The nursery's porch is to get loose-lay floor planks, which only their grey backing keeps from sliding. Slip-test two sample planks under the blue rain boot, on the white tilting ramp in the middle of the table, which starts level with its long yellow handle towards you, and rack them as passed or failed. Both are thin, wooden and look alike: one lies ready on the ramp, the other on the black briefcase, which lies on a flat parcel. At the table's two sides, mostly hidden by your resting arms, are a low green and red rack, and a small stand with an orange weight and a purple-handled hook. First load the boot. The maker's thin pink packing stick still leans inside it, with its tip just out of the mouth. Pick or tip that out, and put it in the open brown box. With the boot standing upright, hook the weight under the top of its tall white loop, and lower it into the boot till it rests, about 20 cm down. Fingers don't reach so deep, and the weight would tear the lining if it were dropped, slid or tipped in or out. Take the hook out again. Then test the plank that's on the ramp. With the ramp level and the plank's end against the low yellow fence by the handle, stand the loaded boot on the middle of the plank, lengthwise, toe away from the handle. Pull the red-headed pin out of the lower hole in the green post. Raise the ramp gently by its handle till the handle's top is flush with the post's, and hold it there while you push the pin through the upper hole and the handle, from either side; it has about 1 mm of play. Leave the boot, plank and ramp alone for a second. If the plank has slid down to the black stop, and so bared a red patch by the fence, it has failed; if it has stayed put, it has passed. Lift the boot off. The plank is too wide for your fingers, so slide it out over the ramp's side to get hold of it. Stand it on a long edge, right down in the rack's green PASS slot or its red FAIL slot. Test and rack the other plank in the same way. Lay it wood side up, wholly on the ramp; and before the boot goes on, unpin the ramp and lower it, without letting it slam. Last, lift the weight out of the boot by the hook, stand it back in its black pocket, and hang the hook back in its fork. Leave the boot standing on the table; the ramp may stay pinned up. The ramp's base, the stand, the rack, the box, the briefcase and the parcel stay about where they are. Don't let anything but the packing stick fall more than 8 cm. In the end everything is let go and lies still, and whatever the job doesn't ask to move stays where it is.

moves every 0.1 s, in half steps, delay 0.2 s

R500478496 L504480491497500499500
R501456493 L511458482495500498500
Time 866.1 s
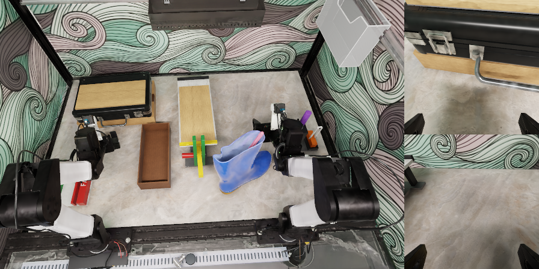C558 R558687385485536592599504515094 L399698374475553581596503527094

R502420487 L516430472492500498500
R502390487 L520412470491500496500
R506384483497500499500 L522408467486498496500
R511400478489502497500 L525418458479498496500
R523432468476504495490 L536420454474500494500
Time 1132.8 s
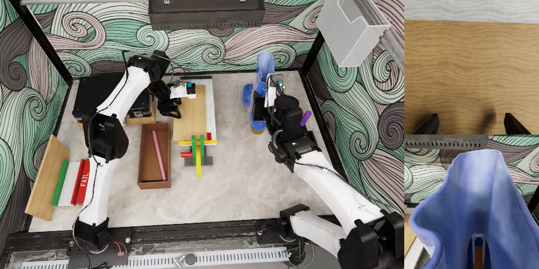C558 R547644382493522597600498507050 L478684393546589499502498400065

R499486503506500503490 L455482498
R499484503506500503490 L451470503506500499500
R499486503506500503490 L451472503506500499500
R499486503506500503490 L455472502506502499500
R499484503506500503490 L465472499506502499500
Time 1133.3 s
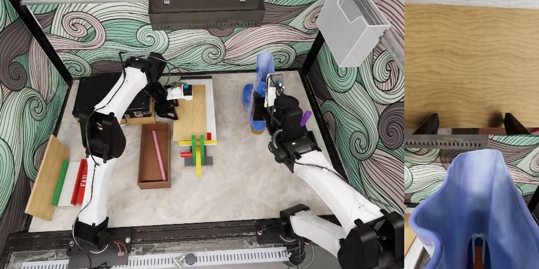C558 R547644382493523597600498507050 L474686392546589498502496400065

R499484503506500503490 L469470497506502499500
R499484503506500503490 L472470495506502499500
R499486503506500503490 L470466496508502498500
R499484503506500503490 L469462497511502499500
R499484503506500503490 L472456500512502498500
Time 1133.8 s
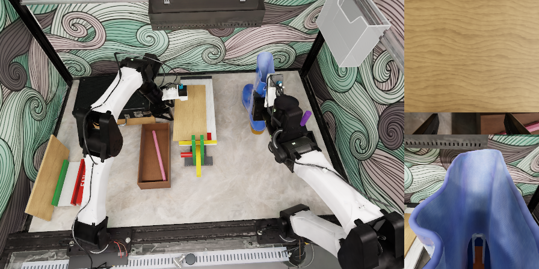C558 R547644382493523597600498507050 L470688392546589496503494400065

R499486503506500503490 L479452503512502498500
R499486503508500502490 L486452503512504498500
R499486503508500502490 L488456502511504496500
R499486503508500502490 L487454505513502495500
R499486503508500502490 L490454506513502495500
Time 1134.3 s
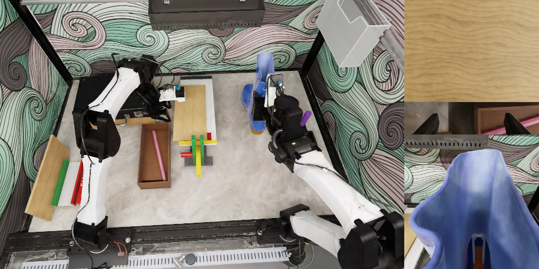C558 R546644382493523597600498507050 L468689391545589495503493400065

R499486503508500502490 L491458505511502496500
R499486503508500502490 L496472500505502497500
R499486503508500502490 L499492498
R499484503508500502490
R499484503508500502490 L502504499
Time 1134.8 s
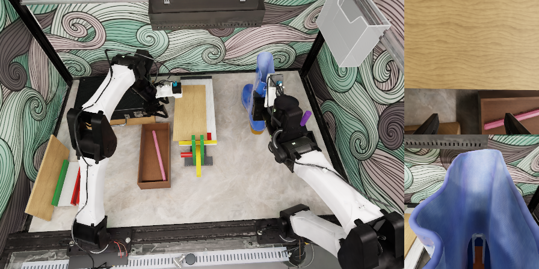C558 R546644382493523597600498507050 L466683392546589500502500400065

R499484503508500502490 L502504499
R499484503508500502490 L502504499
R499484503508500502490 L503504501
R499484503508500502490 L503506501
R499482503508500502490 L503506501
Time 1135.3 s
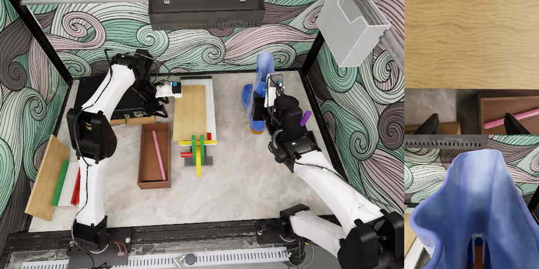C558 R546645382493523597600498507050 L466682392546589500501499400065

R499480503508500502490 L502510499
R499480503508500502490 L500510500
R499480503508500502490 L500510500
R499480503508500502490 L500510500
R499480503508500502490 L500508500
R499480503508500502490 L500504500
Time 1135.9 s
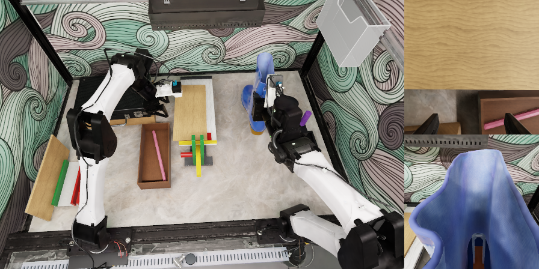C558 R547645382493523597600498507050 L466682392547588500501499400065

R499480503508500502490
R499480503508500502490
R499480503508500502490 L500510500
R499480503508500502490 L500518500
R499480503508500502490 L499528498
R499480503508500502490 L499530498
R499480503508500502490 L499526503
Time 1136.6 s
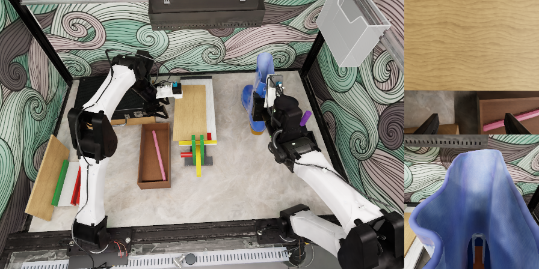C558 R547645382493523597600498507050 L466684392546589498501497400065

R499480503508500502490 L501520506506500499500
R499480503508500502490 L501510506506500499500
R499480503508500502490 L500498504506500499500
R499480503508500502490 L500490504508500498500
R499480503509500504490 L499488503506500499500
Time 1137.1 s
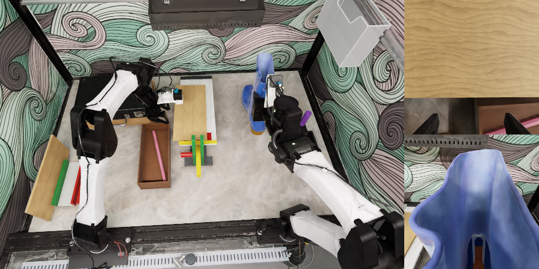C558 R547645382493523597600498508050 L466691391546589497501496400065

R499480503509500504490 L505486502
R499480503509500504490 L513482502506500499500
R499480503509500504490 L517482502
R499480503509500504490 L522480502
R499480503509500504490 L524480502
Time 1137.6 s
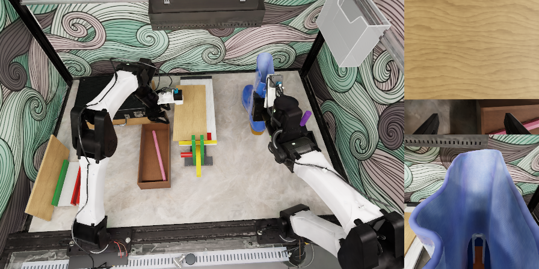C558 R547645382493523597600498508050 L466692392546589497502496400065

R499480503508500502490 L529480502
R499480503508500502490 L533482502
R499480503509500504490 L532486500
R499480503509500504490 L531490501
R499480503508500502490 L529490502
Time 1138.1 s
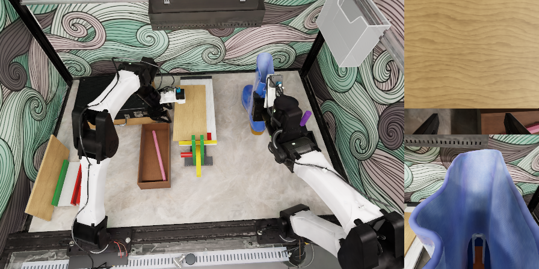C558 R546645382493523597600498508050 L469691392547588498502497400065

R498480504508500502490 L528490505
R499480503508500502490 L529494502
R499480503508500502490 L526498501
R499480503508500502490 L526502501
R499480503508500502490 L529502502
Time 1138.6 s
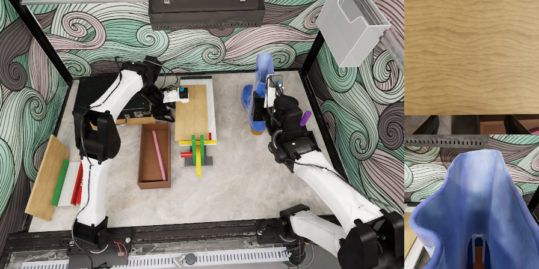C558 R546645382493523597600498508050 L472689392547588499502497400065

R499480503508500502490 L531502503
R499480503508500502490 L533504502
R499480503508500502490 L528506500
R499482503508500502490 L521506500
R499480503508500502490 L516508500
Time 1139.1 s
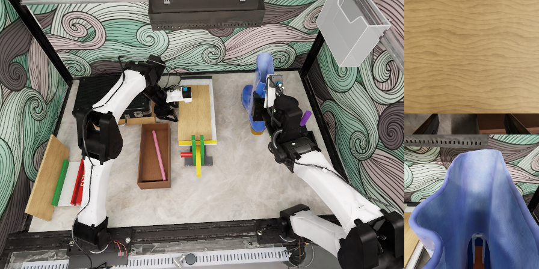C558 R546645382493523597600498508050 L475688392547588499502498400065

R499480503508500502490 L514508501
R499480503508500502490 L514508501
R499482503509500504490 L514508501
R499482503509500504490 L512508500
R499480503509500504490 L507508501
R499480503509500504490 L503508501
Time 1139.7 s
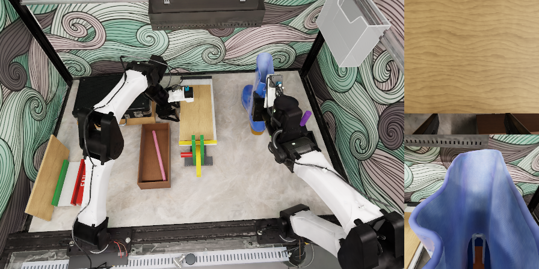C558 R546645382493523597600498508050 L477688392547588500502498400065

R499482503508500502490 L499506503
R499480503509500504490 L498504501
R499482503508500502490 L498504501
R499482503508500502490 L482492501
R498480504508500502490 L466482501
R499482503509500504490 L453474490501500497500
R499482503509500504490 L445464476501500493500
R499482503508500502490 L449464455500500484500
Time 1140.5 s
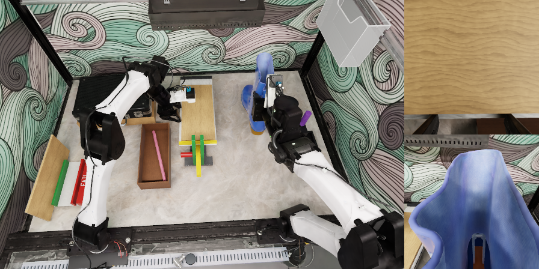C558 R546645382493523597600498508050 L477689392547588499502498400065

R498482504508500502490 L466452444506500474500
R499480503509500504490 L488444438512502464500
R500480504509500504490 L501440437517504456500
R500482504508500502490 L506446437516504452500
R498480504508500502490 L505452433517502449500
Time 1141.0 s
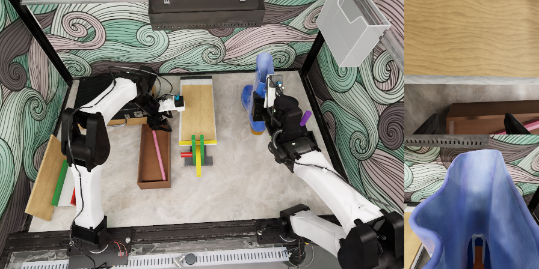C558 R546645382493523597600498508050 L469690378554584495503492400065

R498480504508500502490 L511458430516502447488
R499480503508500502490 L514460428517502445488
R500480504509502504490 L516456454516500454492
R499480503508500502490 L516458463515500457485
R500480504508500502490 L515460469515498462486
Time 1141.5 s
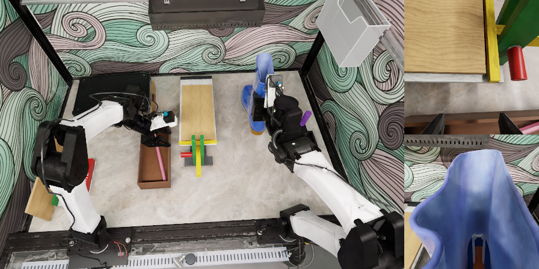C558 R546645382493523597600498508050 L470691361572569496502492400054

R500480504508502502490 L511466459512498464492
R499480503508500502490 L510464465511498466500
R499480503509500504490 L506460483512498473500
R500480504508502502490 L507462487511500475491
R499482503508500502490 L504466486511500478491
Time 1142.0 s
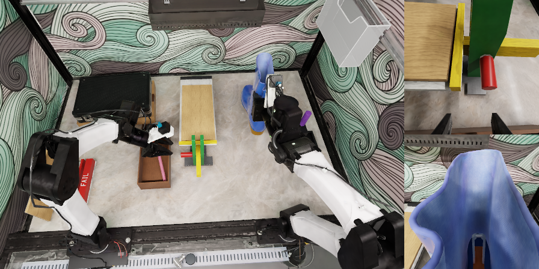C558 R546645382493523597600498508050 L472691354582557499502495400040

R500480504509502504490 L503468480507500480495
R500482504508502502490 L502470478507500480500
R500482504508502502490 L501468481507500480500
R500480504509500504490 L503470480507500480500
R500480504509500504490 L501470481506500483500
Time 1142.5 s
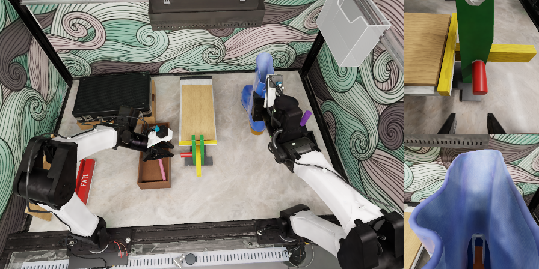C558 R546645382493523597600498508050 L473691352585552500502497400031

R499480503509500504490 L499468487506500485500
R499480503508500502490 L501466493507500487500
R499480503508500502490 L499468494505500488500
R499480503509500504490 L498472492506500490500
R499482503509500504490 L497472490504502491500
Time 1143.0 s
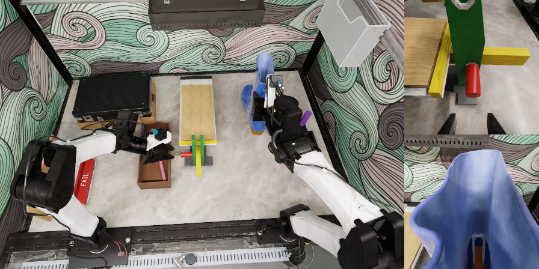C558 R546645382493523597600498508050 L474690350588548501503497400031

R499482503508500502490 L498472492504502491500
R499480503508500502490 L497476495505502493500
R499482503508500502490 L495488496
R499480503509500504490 L495498496
R499482503508500502490 L498502497
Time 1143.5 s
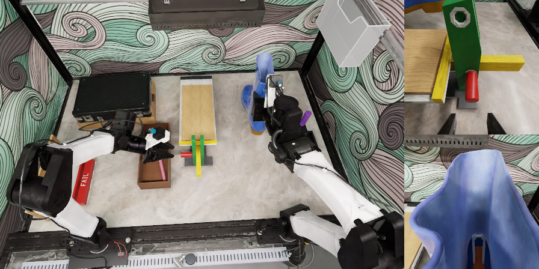C558 R546645382493523597600498508050 L474687349589545502502499400031

R499482503508500502490 L499502498
R499480503509500504490 L499502498
R499482503508500502490
R499480503508500502490
R499480503509500504490
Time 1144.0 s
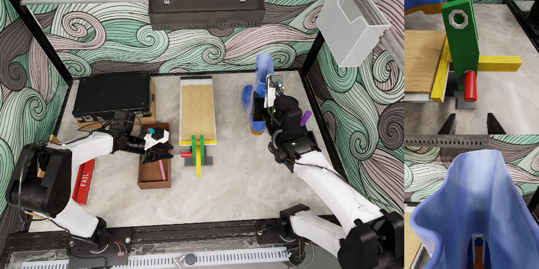C558 R546645382493523597600498508050 L474687349590544501502499400031

R488460502509502504490
R474440503508502502490
R447408500509504504490
R425382501507504505490
R414396503508506507490
